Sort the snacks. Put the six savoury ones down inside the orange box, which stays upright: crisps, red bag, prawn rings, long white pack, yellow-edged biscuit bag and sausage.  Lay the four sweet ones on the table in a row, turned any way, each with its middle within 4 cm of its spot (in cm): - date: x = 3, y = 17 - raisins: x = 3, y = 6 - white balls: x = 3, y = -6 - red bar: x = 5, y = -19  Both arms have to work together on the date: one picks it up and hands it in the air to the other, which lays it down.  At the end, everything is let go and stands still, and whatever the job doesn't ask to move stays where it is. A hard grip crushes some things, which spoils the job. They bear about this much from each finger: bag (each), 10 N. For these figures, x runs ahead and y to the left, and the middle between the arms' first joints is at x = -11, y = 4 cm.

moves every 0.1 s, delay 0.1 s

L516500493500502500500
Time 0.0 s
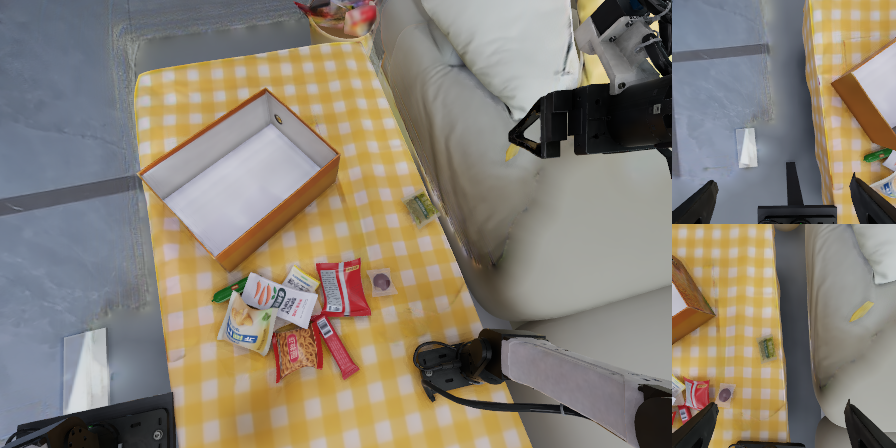C569 R572578310489589545598503518092 L401582277494590543599499517092

L533501485500504500500
L552499476500507500500
L561495469502508501500
L558494470502507501500
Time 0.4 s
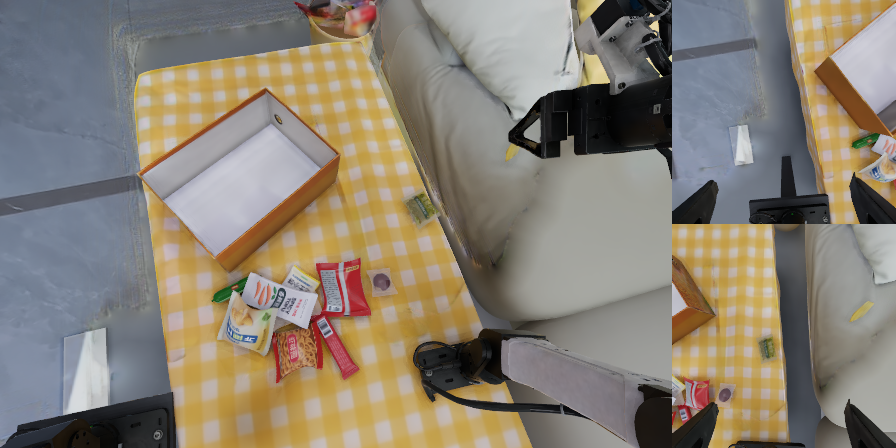C569 R572578310489589545598503518092 L417582271499591542600498505092

L552496473502505500500
L545499478501503500500
L542500479501503500500
L539499480501502500500
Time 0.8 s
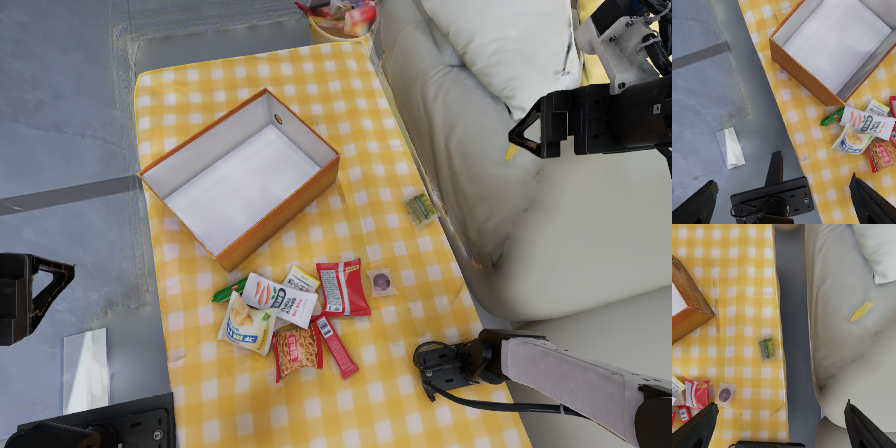C569 R572578310489589545598503518092 L437582263506590542600498491092

L538498480502502500500
L540501480502502501500
L543503480501503501500
L545515481500505502500
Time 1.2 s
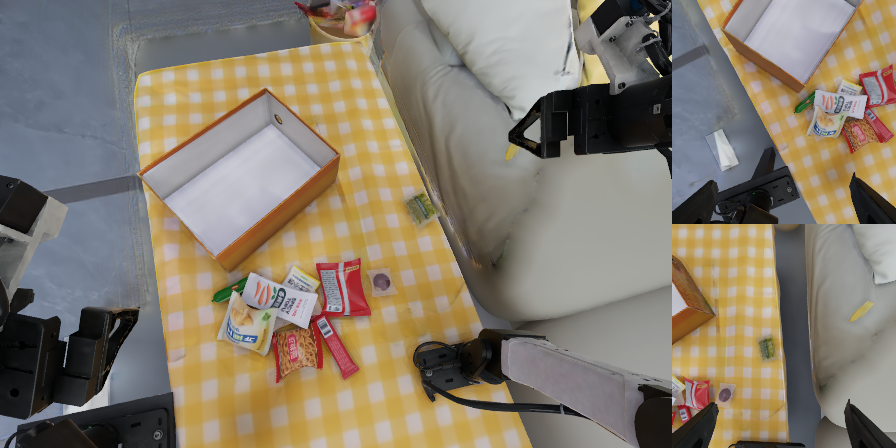C569 R572578310489589545598503518092 L453583254511591541598498478092

L547524481501506503500
L541543485500506504500
L534554490500505504500
L518566496500503504500
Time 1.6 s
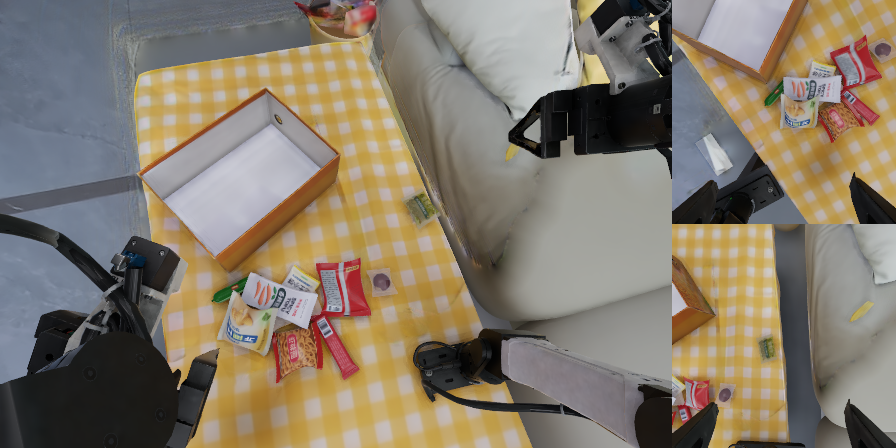C569 R572578310489589545598503518092 L469596248512592537594500467092

L510572500500502504500
L502572504500501504500
L500566505
L502550509502501500500
